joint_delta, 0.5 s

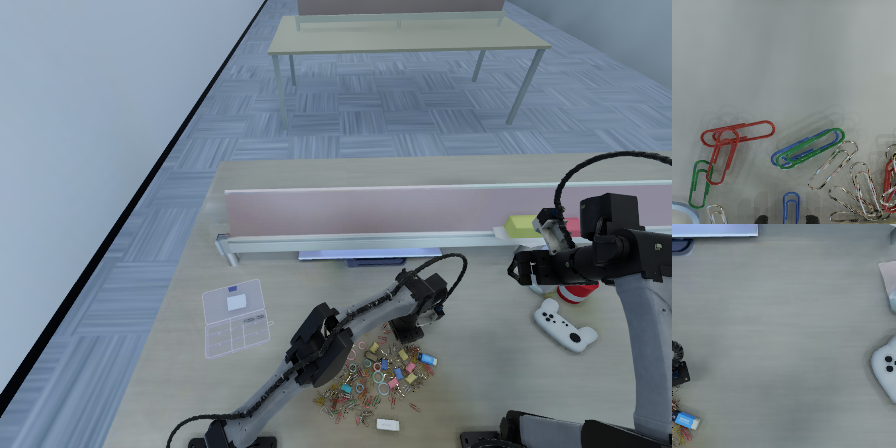R joints -13 76 98 -84 -6 -11, 272 -352 308, 48 0 -88, 0 -100 0, 93. L joints -58 146 131 -75 0 15, 261 -107 17, 0 0 -100, -96 -29 1, 18. Camera -70 63 839, 68 0 -73, -2 -100 -2

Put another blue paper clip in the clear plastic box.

L498502498503499497499
